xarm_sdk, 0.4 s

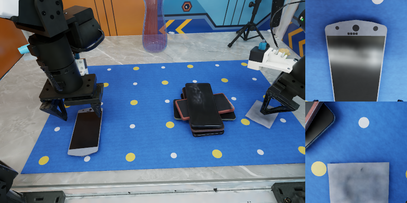R 219 -276 63, 19 22 -96, 71 -70 -2, 94. L 191 195 69, 1 0 -100, 9 -100 0, 77. Camera -108 26 392, 72 0 -70, -3 -100 -3
right.set_servo_cartesian([218.6, -275.6, 63.5, -178.8, -16.5, 45.1])
right.set_gripper_position(850)
left.set_servo_cartesian([191.1, 194.5, 69.3, 179.8, -0.5, 4.9])
left.set_gripper_position(700)

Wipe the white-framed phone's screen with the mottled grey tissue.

right.set_servo_cartesian([220.4, -275.7, 43.5, -179.7, -17.3, 46.2])
left.set_servo_cartesian([188.4, 195.5, 89.0, 180.1, 0.4, 4.9])
left.set_gripper_position(690)
